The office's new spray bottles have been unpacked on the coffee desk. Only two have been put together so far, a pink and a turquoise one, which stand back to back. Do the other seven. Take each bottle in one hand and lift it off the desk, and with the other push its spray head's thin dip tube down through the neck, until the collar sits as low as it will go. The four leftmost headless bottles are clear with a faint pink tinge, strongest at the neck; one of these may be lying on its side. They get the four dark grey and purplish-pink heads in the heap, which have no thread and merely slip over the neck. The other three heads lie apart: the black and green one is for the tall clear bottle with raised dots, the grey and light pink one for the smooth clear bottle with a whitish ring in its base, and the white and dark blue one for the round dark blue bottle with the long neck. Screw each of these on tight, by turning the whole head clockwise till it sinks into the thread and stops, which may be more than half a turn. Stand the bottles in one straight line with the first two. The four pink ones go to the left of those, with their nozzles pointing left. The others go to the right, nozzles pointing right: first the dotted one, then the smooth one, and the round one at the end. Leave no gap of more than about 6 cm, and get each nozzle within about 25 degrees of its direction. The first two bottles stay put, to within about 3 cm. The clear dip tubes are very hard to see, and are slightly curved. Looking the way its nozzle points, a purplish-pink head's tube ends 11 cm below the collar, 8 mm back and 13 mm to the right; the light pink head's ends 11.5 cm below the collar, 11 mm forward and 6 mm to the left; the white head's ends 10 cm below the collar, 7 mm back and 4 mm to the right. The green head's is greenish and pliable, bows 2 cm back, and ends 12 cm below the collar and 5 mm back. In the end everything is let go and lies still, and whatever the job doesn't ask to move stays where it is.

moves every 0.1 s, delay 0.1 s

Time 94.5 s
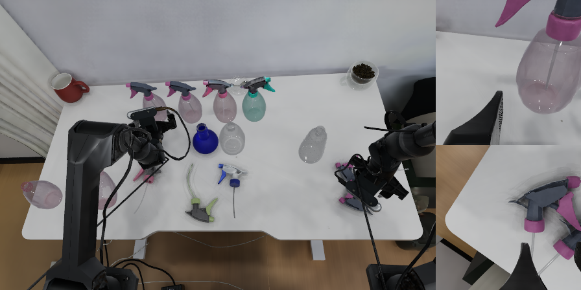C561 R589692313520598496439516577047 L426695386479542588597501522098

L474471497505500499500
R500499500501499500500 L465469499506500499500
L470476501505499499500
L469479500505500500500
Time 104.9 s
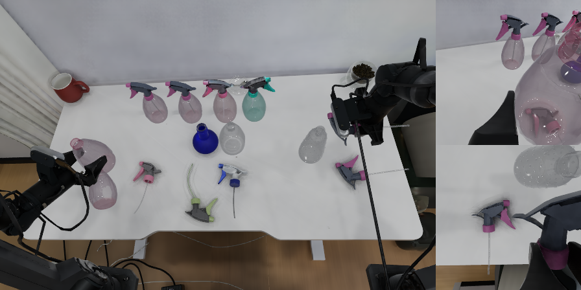C561 R576663345501599511494489599030 L404660335542541581591488459075

R467484512501505512490 L532492505501507497490
R464484513500505513490 L536492506501508497490
R459481516500505515490 L542491508501509497490
R467485511500504512490 L531493505500507497490
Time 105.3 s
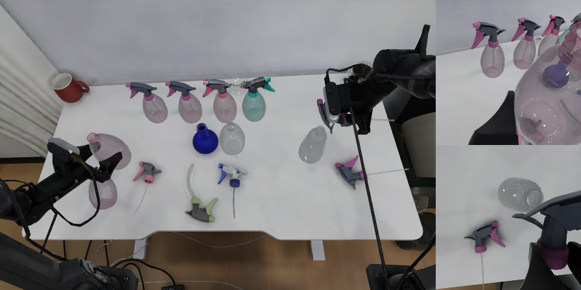C561 R567658350490598514502486599030 L416658337551539576585487450075

R466484510500504513490 L531493505500507497490
R462482511500504514490 L535493506500508496490
R457478513500504517490 L541492508501509496490
R464482510500503513490 L530493506501507497490
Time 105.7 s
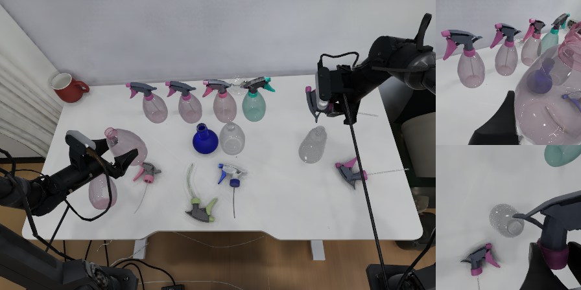C561 R558653355478596517509484598030 L428657339560538571579484441075

R464481509499502514490 L530493507501507497490
R461479509499502515490 L533493509501508497490
R457476510499502517490 L539493510501509497490
R464480507499501514490 L530495508501506497490
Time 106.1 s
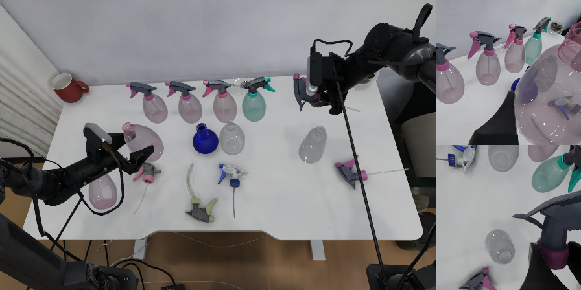C561 R549647359465592519514485598029 L439656341568535565572483433075

R463479506499500514490 L530497508501506497490
R461477506499500515490 L533498509500508497490
R457473507499500517490 L539497510501510497490
R464477505499500514490 L530497508500507497490
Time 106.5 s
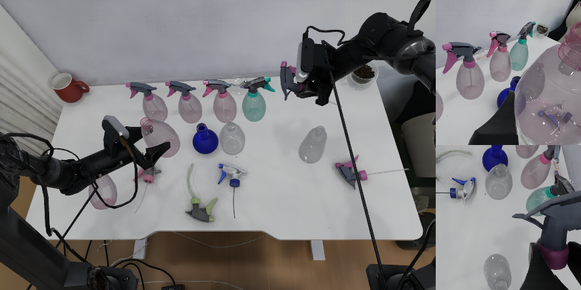C561 R539641362453586521518487597029 L451655343574533558565482426075

R464476503498500515490 L530498508500507497490
R461474503498499516490 L534499509500507497490
R457471503498499518490 L540499510500509497490
R465477501498498514490 L529499507500506497490
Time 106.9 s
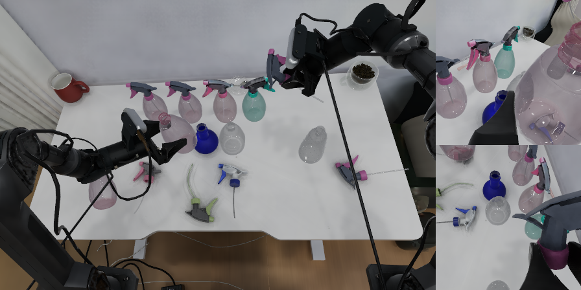C561 R529634365441578521521490597029 L463654345581530551557482420075

R465476499498498514490 L529500508499507498490
R463474499497497515490 L533501509500508498490
R459470499497497518490 L540501510500509497490
R467476498498497514490 L530503507499506498490
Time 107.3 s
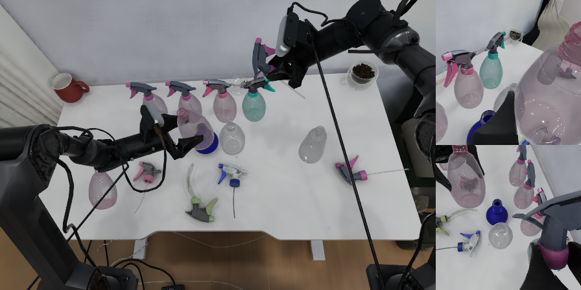C561 R520628367431570520522494597029 L474654347586527542548481414075

R467476496498497515490 L529504507499506498490
R465475495497496516490 L532505509500507498490
R461472495497495518490 L539505511500509498490
R469477494498496514490 L529504508500506499490
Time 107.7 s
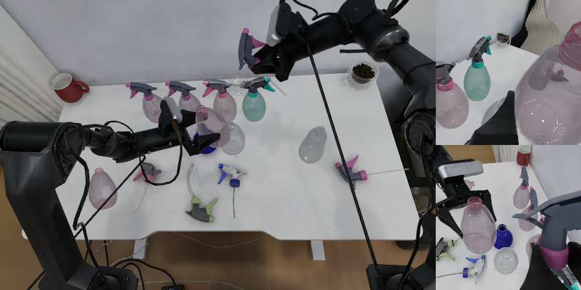C561 R511622367421559518521499598029 L486656349591525534539480410075

R469479493497496514490 L529506508499506499490
R468480492497495515490 L531510508499506499490
R466480492497494516490 L533512509499507499490
R470482491497495514490 L528510506500506499490
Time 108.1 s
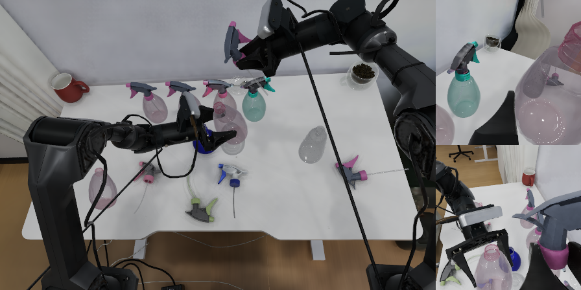C561 R503618367413548514519504598029 L497658351594522527531480407075

R475489491498495511490 L521511506500504500490
R478495490499495509490 L517512504500503501490
R481498491499496508490 L514512504499503501490
R483500491499496507490 L511510504
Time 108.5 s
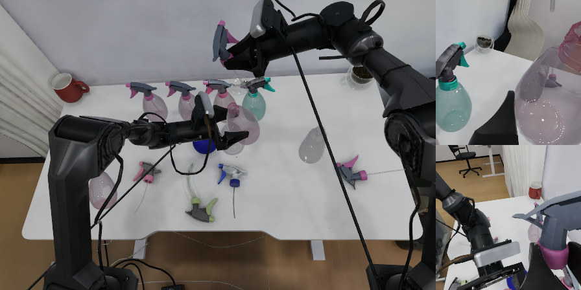C561 R496616366409539511515508598029 L505662352595521522526480406075

R485500492499497506490 L509508504
R487500493499497505490 L508507503500501501490
R488499493499497505490 L507507503
R488499494499498505490 L507507503500501500490
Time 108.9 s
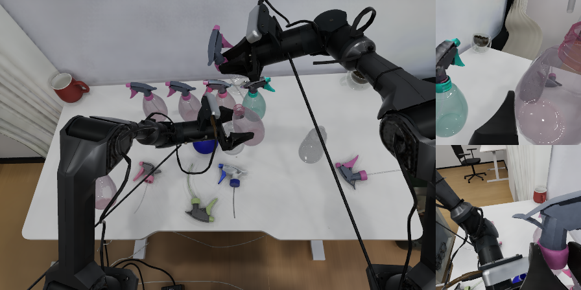C561 R493618365407536508513510599029 L508664353596521520524479405075

R489499494499498504490 L505505503
R490499494500498503490 L503504503
R492500495500498503490 L503502503
R493498496500498503490 L502501503
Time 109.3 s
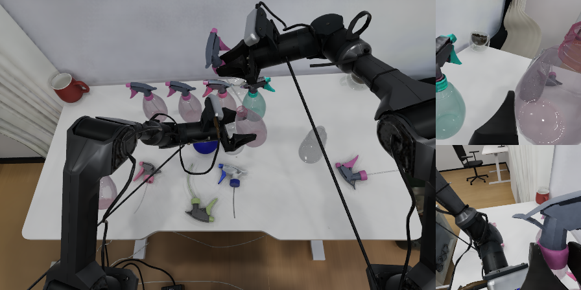C561 R492619364406535507512511599029 L509666353596521519523479405075

R493497497500499503490 L501500503
R493496497 L500499503
R494496497 L500499503
R494496497 L500499503
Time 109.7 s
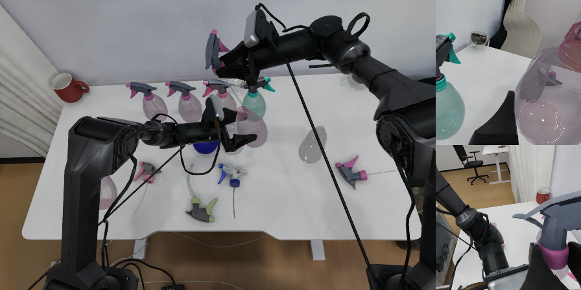C561 R492620364406534507511511599029 L510667353596521519523479405075

R495496497 L500499502
R496498498
R498499499
hold
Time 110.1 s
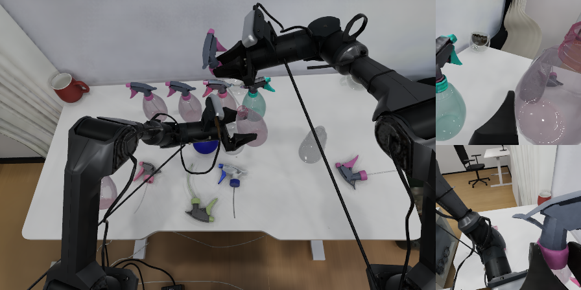C561 R490618363406532506510511599029 L510667354596521519523479405075

hold
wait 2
R502494506501500500490 L500497508500499500490
R503489510502501501490 L500496514500497500490
R503486512 L500495517501496500490
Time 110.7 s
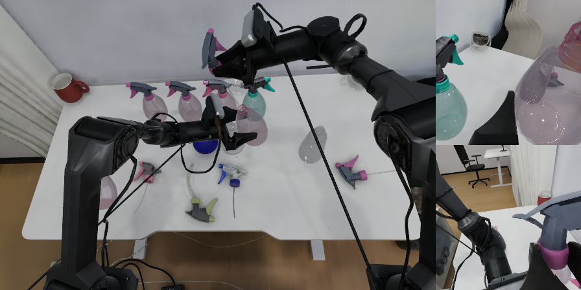C561 R490618364405532507510510599029 L510666355596521520524479405075

R503489507502500500490 L499499511
R505495507502500500490 L499500510
R506500508 L499501509499498500490
R507502510502501499490 L499500510
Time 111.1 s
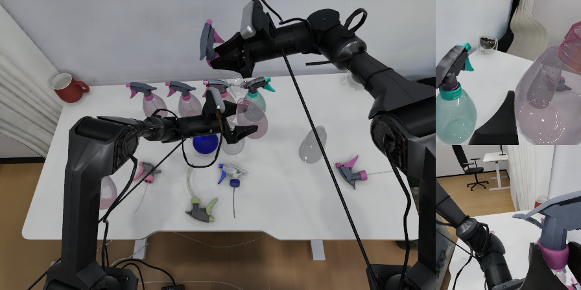C561 R489615366405530508511509599029 L510665359595520523527480406075

R507502510 L499500509500498501490
R507501509503501500490 L499500509500497501490
R507501509503501500490 L499501509
R506500508 L499500508
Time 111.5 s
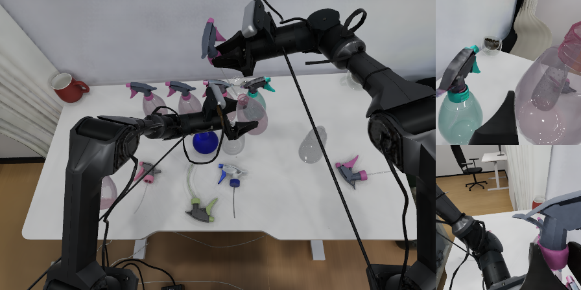C561 R490616368405530509512508599029 L511664362594521525529481406075

R505498507 L499500505
R505497505 L499502502
R504497503 L499503500
R505497503 L499503500
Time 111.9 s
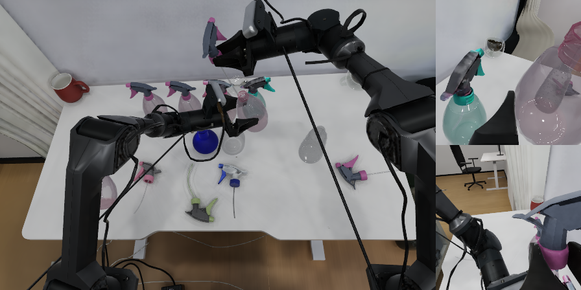C561 R490617370405530509512506599029 L511664364594521526530480407075

R505497503 L498502500
R504497503 L499501500
R504498502
R502499500
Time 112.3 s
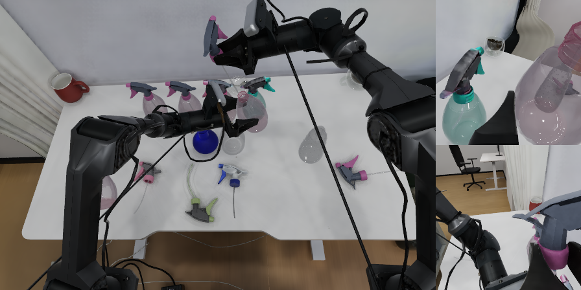C561 R491616370405529510512506599029 L511664364594521526530480407075

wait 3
R501501501
R502501502
R503501502
R502501502
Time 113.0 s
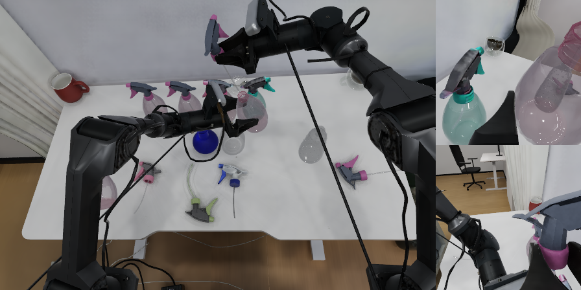C561 R492616371405529510512505599029 L511664364594521526530480407075

R502503501
R501505501
R502507500
R502509500
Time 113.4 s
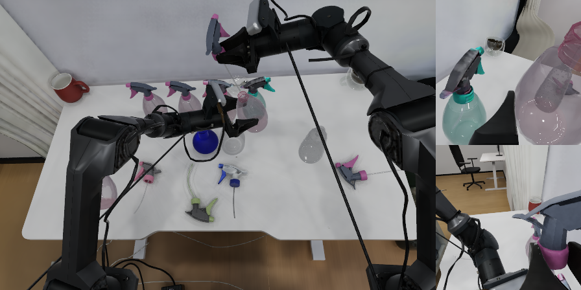C561 R492616371405530510512505599030 L511664364594521526530480407075

R503512499
R504513499
R504512499
R504508499
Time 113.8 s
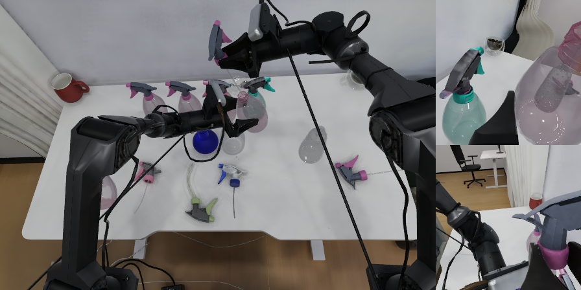C561 R493620370405531509512506599030 L511664364594521526530480407075

R503506499
R502503499
R502502499
R503502499
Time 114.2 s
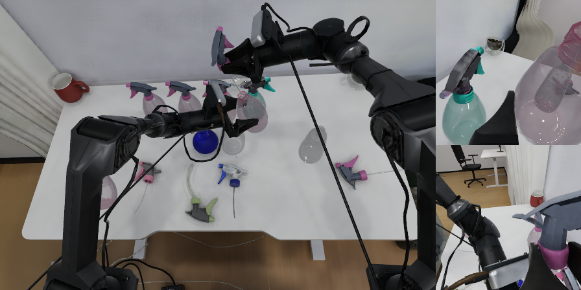C561 R494623370405531509511506599030 L511664364594521526530480407075

R502501500
R502498500
R501495500
R500495500
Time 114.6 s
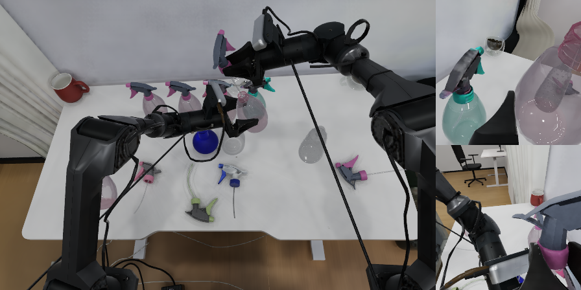C561 R495625369405531509511506599030 L511664364594521526530480407075

R500494501
R500494501
R500495501
R500497501
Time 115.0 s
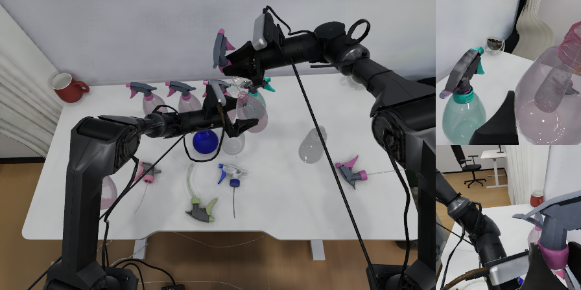C561 R495624369405530509512506599030 L511664364594521526530480407075

hold
hold
hold
R501502499 L498495501
R501502497 L496490501
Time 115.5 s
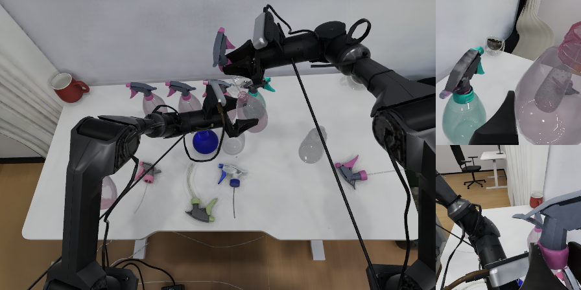C561 R495624369405530510512506599030 L511664363594521526530480407075

R502502495499500500490 L493480502
R503502495 L491470502
R503501497 L492474502
R503501498497501504490 L493476502
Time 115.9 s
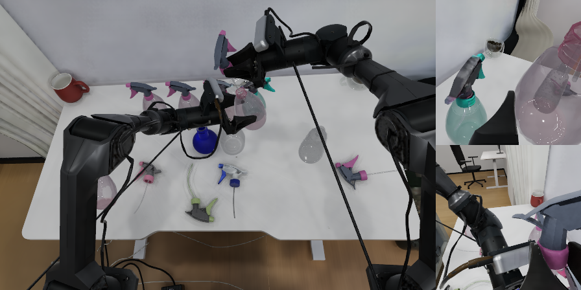C561 R496624368405530510512507599030 L509659364594521526530481407075

R504501498496501507490 L494479501
R504501498495501508490 L494480501
R503500497497500505490 L495484501
R502503497496500506490 L496489500
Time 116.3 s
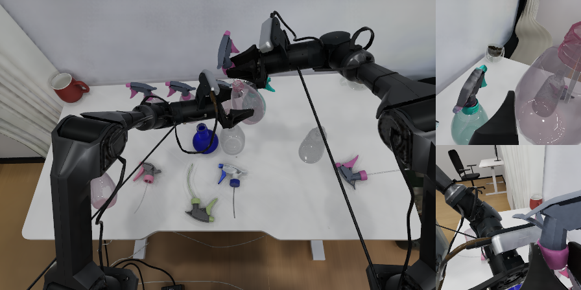C561 R497625368404525511515511598030 L507653365594521525530481406075

R502506496496500506490 L498493500
R503507496496500507490 L498494500
R504509497495500507490 L498493500
R504510497495500506490 L498493501
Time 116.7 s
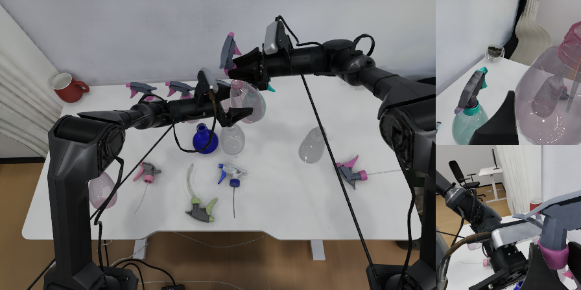C561 R498626368403519513516515598030 L507652365594521525530480407075

R503510497496499505490 L498493501
R501510497496499504490 L498494501
R501509497497499504490 L499494500
R500508497497498503490 L499494500
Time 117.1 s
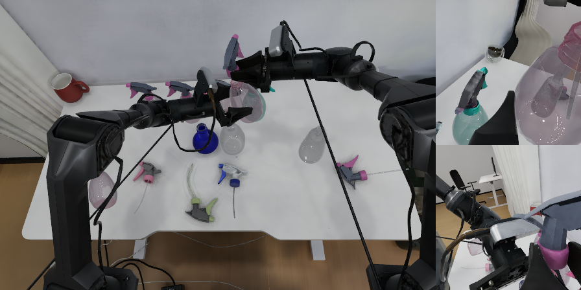C561 R499627368402514514517519597030 L507652365594521525530480407075

R500506497498498502490 L499494501
R499505497 L499495501
R499504497 L499498500
R499504497
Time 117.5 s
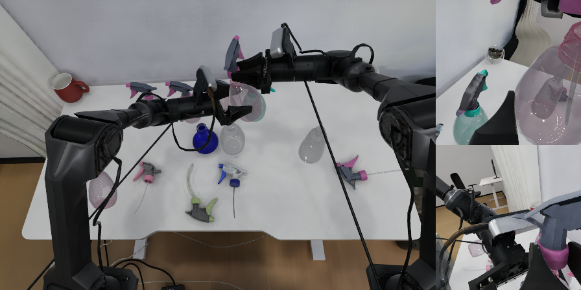C561 R500628368402513514516520596030 L506650365594521526530480407075

R499504496
R499503497
R499502498
R499502499
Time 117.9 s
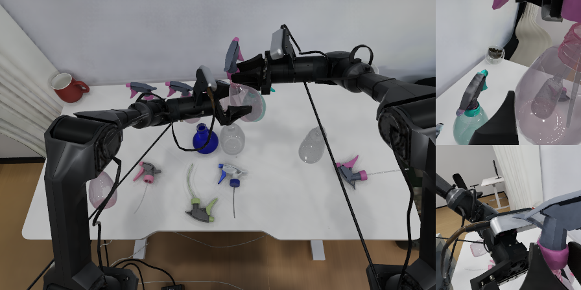C561 R500629367402512513515521597030 L506650365594521526530480407075

hold
hold
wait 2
R502504499
R504509498500498500490
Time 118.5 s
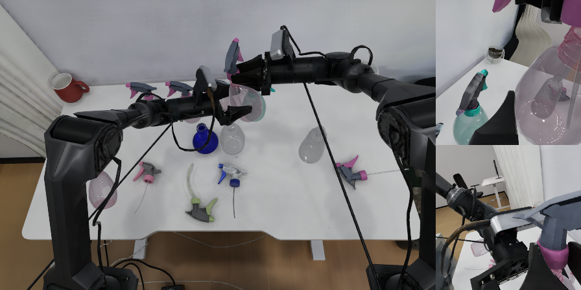C561 R499629367402512512515522597030 L506651365594521526530480407075

R501510496
R499509495
R496507494
R494505494
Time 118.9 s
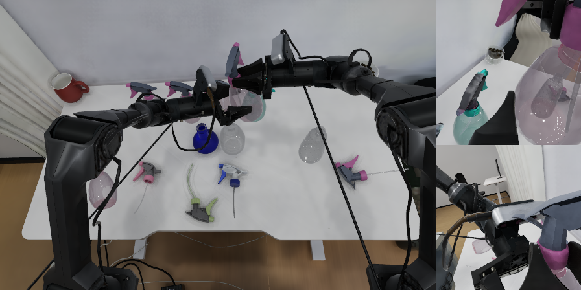C561 R500632366401512511513522597030 L506651365594521526530480407075

R495504495
R495504496
R495504498
R494505500
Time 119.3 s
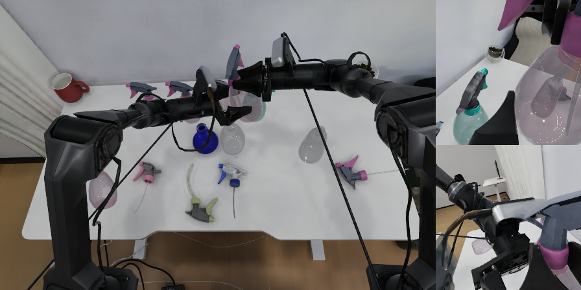C561 R500633365401511512514522597030 L506651365594522526530480407075

R493505501
R493505503
R493505502 L501498500
R495504501 L502498500
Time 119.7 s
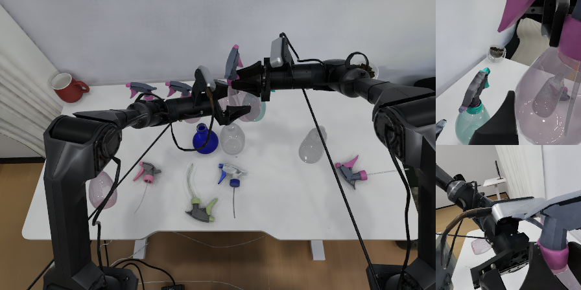C561 R499633366401511511513521597030 L505651365594522527531480407075

R497503498 L503498499
R499502495 L503498499
R501502493 L503498499
R502501491 L502498499
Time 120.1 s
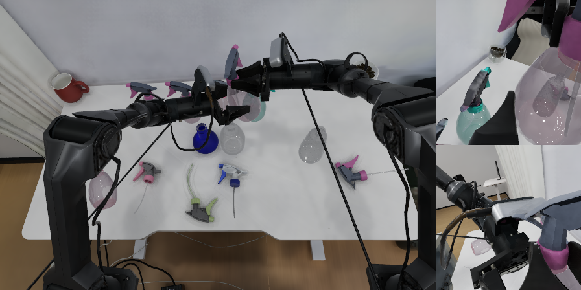C561 R499634366401511511514522597030 L505651365594522527531480407075

R502501490 L501498500
R502500490
R501500491 L499499502
R500500493 L498499503
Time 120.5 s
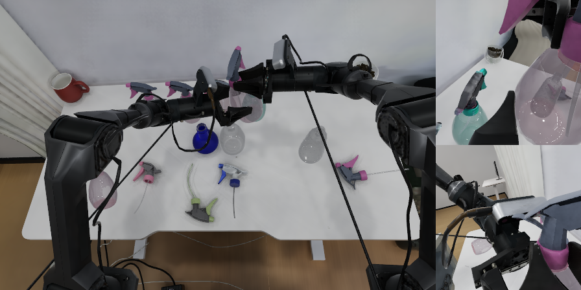C561 R501633365401511513515522596030 L507651364594522525529480406075

R497502496501498496490 L497499503
R495503499502497495490 L498500503
R493504501503497493490 L498500503
R493504501503497493490 L498501502
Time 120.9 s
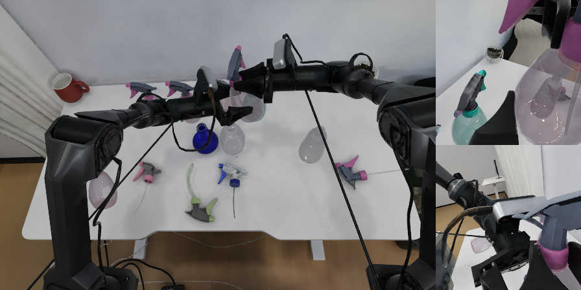C561 R501633365402512512514520597030 L507650364594521525529481406075

R495506500505496489490 L499502500
R497507499508495486490 L500502499
R499508498508495486490 L500502499
R501508498507496487490 L500502499
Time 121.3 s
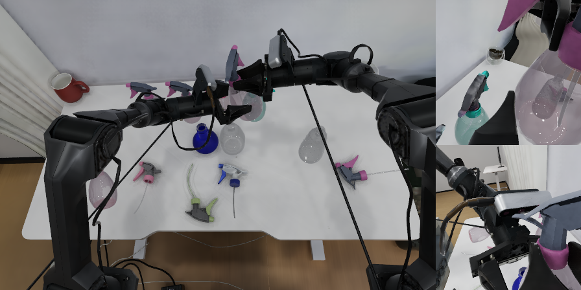C561 R500634365403521509511512599030 L506650365594521526530481407075

R500504499505498491490 L500502499
R499503499503499494490 L500502498
R499503499501500496490 L500501499
R499502499501500497490
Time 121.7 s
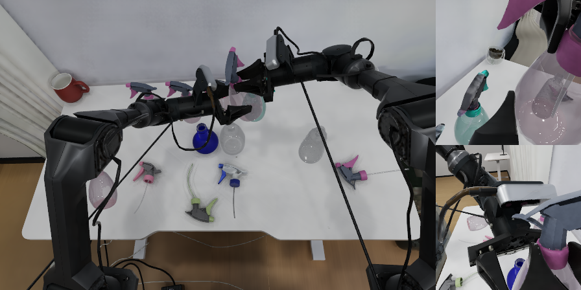C561 R501635365404528507509507599030 L506650365594521526530481407075

R499502499
R499502499
hold
hold
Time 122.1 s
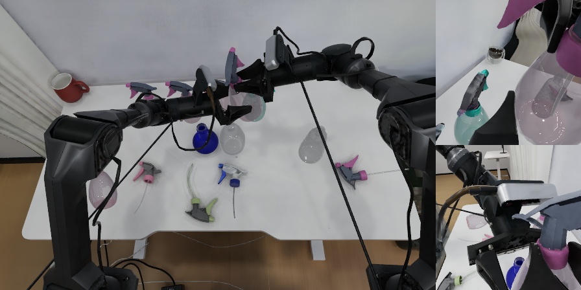C561 R501635365405529507510506599030 L506650365594521526530480407075

hold
hold
hold
R500501500500500500522
R500500500500500500522
